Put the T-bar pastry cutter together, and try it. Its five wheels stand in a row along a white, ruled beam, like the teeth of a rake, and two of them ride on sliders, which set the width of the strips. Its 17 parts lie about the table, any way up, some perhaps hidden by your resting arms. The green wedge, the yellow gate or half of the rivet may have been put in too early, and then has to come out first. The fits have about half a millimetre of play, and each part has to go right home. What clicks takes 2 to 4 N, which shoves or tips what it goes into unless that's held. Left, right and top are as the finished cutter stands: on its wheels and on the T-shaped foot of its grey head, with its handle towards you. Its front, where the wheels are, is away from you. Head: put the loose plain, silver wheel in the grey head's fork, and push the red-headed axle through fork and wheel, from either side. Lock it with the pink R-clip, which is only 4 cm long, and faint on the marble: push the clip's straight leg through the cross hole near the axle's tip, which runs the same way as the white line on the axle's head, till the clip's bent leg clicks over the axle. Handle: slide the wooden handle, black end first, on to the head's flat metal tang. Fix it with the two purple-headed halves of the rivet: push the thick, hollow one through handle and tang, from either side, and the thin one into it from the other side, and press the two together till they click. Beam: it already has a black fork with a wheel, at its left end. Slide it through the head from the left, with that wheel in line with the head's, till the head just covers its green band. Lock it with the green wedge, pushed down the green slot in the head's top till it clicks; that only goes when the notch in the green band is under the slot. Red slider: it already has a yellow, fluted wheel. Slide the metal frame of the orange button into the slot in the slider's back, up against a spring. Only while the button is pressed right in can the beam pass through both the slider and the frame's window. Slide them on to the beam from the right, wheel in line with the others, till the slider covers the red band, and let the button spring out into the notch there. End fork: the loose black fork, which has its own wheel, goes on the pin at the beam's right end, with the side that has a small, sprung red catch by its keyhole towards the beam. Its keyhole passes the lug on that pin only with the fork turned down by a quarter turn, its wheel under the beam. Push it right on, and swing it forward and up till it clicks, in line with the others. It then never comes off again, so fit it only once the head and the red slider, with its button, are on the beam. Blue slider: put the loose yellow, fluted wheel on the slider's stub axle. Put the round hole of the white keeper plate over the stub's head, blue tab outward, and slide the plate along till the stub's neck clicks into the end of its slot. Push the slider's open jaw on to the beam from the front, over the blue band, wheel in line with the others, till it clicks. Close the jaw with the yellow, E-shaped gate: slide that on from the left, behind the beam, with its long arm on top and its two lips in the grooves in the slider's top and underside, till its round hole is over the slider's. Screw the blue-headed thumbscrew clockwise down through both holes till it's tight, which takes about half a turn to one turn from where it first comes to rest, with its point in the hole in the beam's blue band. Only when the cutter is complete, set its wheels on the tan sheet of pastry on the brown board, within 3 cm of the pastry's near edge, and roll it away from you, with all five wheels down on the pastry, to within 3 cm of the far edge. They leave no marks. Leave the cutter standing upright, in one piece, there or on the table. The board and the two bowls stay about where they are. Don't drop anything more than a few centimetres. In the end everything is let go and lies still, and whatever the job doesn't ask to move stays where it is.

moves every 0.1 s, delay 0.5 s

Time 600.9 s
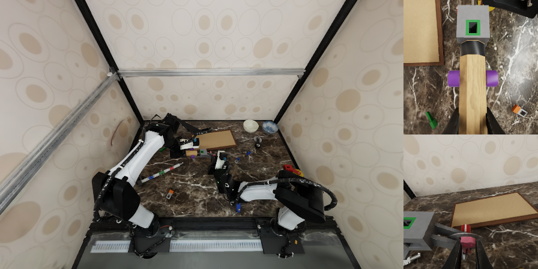C551 R519664342481517597596522515015 L479655340533593514513510401028

R500505499
R500504499
R500504499
R500504499
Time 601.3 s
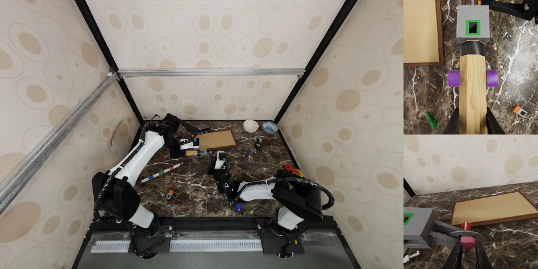C551 R518665342481517597597521516015 L479655340533593514513510401028

R500504499
R500505499
R500504499
R500504499
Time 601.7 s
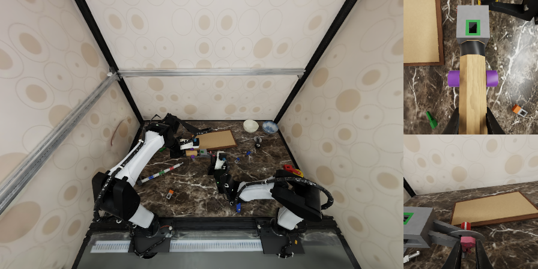C551 R518665342480517597596521516015 L479655340533593514513510401028

R500504499
R500504500
R500504499
R500504499
R500506500
R499507500
R499509500499499499500
R499509500
R499511500
R499511499
R499513499
R499513499498499498500 L502499500
R499513499498499498500 L502499500
R500512499497499497500 L502499500
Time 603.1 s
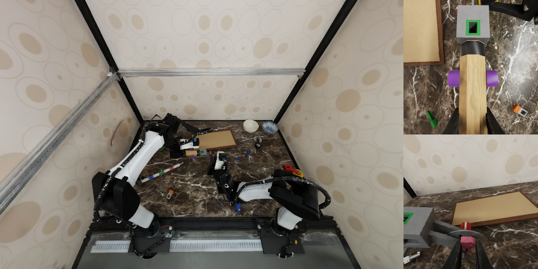C551 R518665342480516597596523516015 L479655340532594515513511401028

R500511499497499497500 L503499499
R500511499497499497500 L503499499
R500511499497499496500 L503499499
R500511499497499496500 L502499499
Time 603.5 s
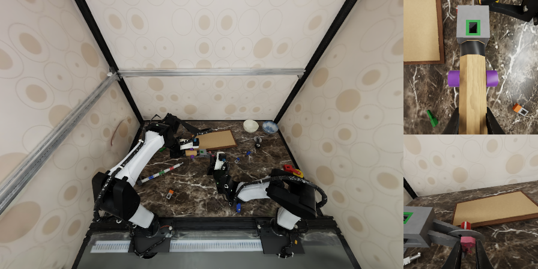C551 R517666343480515597596524516015 L478655340532594515514511402028

R500511499497499497500 L502499500
R500511499497499497500 L502499499
R500511499497499497500 L503499499
R500511499497499496500 L503499499
R500511499497499496500 L503499499
R500511499497499496500 L502499499
R500511499497500496500 L502499499
R501512498497499496500 L505496500501501497490
R501513498497499495500 L507494500501502496490
R501512498497499495500 L507494501501502496490
R501513497497499495500 L509492501502502494490
R502514497496499494500 L511490502503502493490
R502514497496499494500 L511490502503502493490
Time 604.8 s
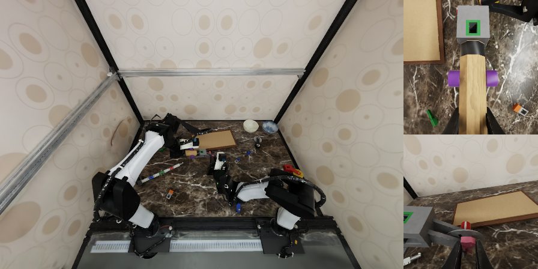C551 R517667343480515597596524516015 L478655340532594515514511402028

R502514497497499494500 L510490502503502494490
R501513497497499495500 L509490502503502494490
R501512497497499495500 L509491502503502494490
R501511497497499496500 L508491503503502495490
R501510497498499496500 L507491503503502495490
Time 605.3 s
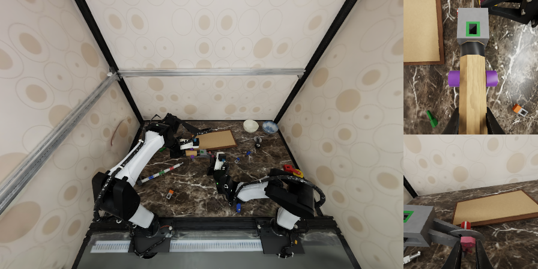C551 R517667342479516597596523517015 L479655340533593515514511401028

R500505498 L505492503503501497490
R500505498 L505492503503501497490
R500505498 L505492503503501497490
R500505498 L505492503503501497490
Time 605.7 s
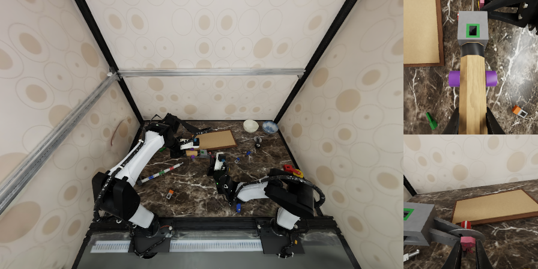C551 R518669342480518596596521517015 L480654340535593514513510401028

R500505499 L504492503503501497490
R501504499 L504492503503501497490
R501504499 L504492503503501497490
R500503499 L504493503503501498490
R500503499 L504493503503501498490
R501503499 L503493503503501498490
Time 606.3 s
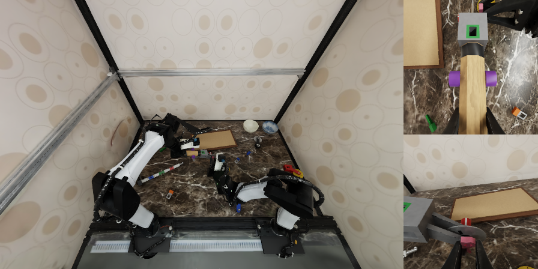C551 R518670342479518596596521517015 L480654340536592514513510401028

R501503499 L503493503503500498490
R501503499 L503494503503500498490
R500503499 L502494503503500498490
R500503500 L502494503503500498490
R501503500 L502494503503500499490
R501502500 L502494503503500499490
R500502499 L501494503503500499490
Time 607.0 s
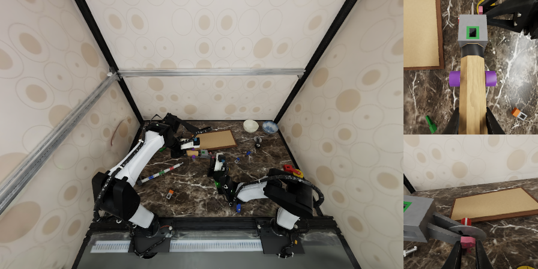C551 R518670342479518596596521517015 L481654340536592514513510401028

R500502499 L501494503503500499490
R500502500 L501494503503500499490
R500502500 L501494503503500499490
R500502500 L501494503503500499490
R500502499 L501494503503500499490
R501499501500500498500 L501494503503500499490
R502496503502500499500 L501495503503500499490
R501496503 L501495503
R501497502 L501496503
L501498502
L500499502
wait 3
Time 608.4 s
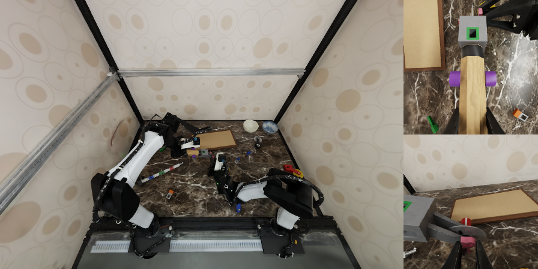C551 R518669343479517596596520517015 L481653340537591516513512401028

hold
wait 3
R500501500500500499514
R500501500500500499511
R500499500500500500506
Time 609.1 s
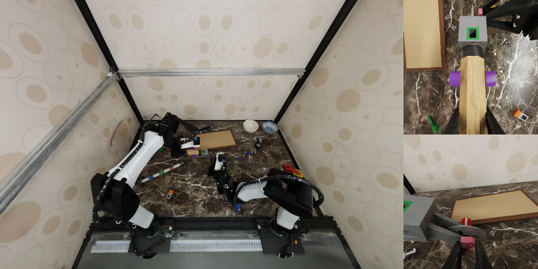C551 R518669343479517596596520518015 L481652340537591516513512401028

R498489502502501504500 L495511490494500503490
R497484503503502506500 L492518486490500505490
R497482504504502507500 L492519486490499505490
R497481504504502507500 L493519486490500505490
R497480504504502508500 L493519486490500505490
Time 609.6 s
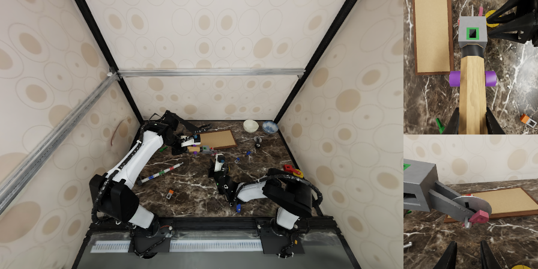C551 R519673342479521595597514519026 L483648344542588524513520403028

R497480504504502508500 L493519486490500505490
R497479504505502508500 L493519486490500506490
R497479504505502508500 L493519486490500506490
R497479504505502508500 L493519486490500505490
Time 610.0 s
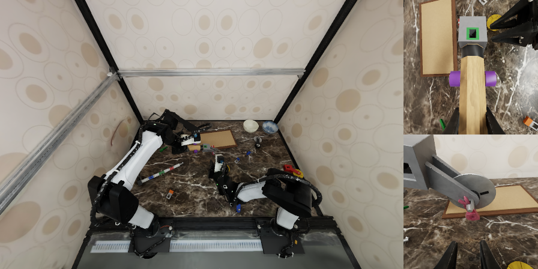C551 R519674342479522595597513519025 L483647344542587524513520403028

R497479504505502509500 L492519487490499505490
R497479504505502509500 L492519487490499505490
R497479504505502509500 L493519486490500506490
R497479504505502509500 L493519486491500506490
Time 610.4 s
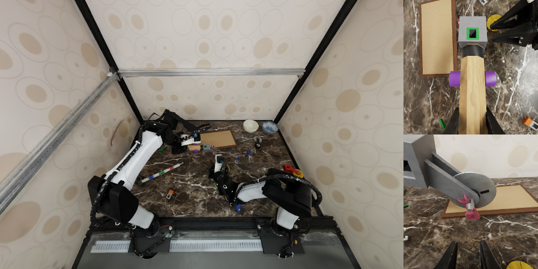C551 R519674341478523595597512519025 L483647344542587524513520403028

R497479504505503509500 L493519486490500505490
R497480504504502508500 L492519487491499505490
R498482504504502507500 L492519487491499505490
R498482504504503507500 L493519487490500505490
R498482504504502507500 L492519487490499506490
R498483504504502506500 L493519487491500506490
R498483504504503506500 L493519487491500505490
R498484504503502506500 L492519487491499505490
